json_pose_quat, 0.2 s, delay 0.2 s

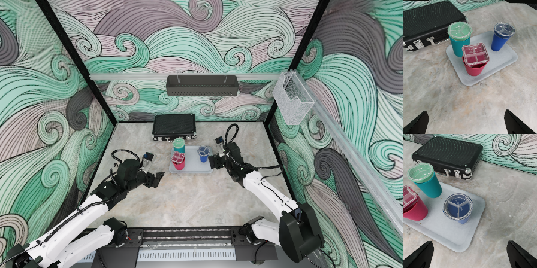R 342 -148 182, 74 33 -58, 41 -91 0, 89. L 255 157 181, 68 -40 -61, -49 -87 2, 92. Camera -122 -56 898, 64 -2 -77, -1 -100 1
{"right": {"position": [0.342, -0.148, 0.182], "rotation": [0.095, -0.870, -0.188, -0.447], "gripper": 0.089}, "left": {"position": [0.255, 0.157, 0.181], "rotation": [0.120, 0.871, -0.221, 0.422], "gripper": 0.092}}

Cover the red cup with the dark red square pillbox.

{"right": {"rotation": [0.096, -0.869, -0.188, -0.447]}, "left": {"position": [0.258, 0.157, 0.201], "rotation": [0.130, 0.843, -0.229, 0.469]}}
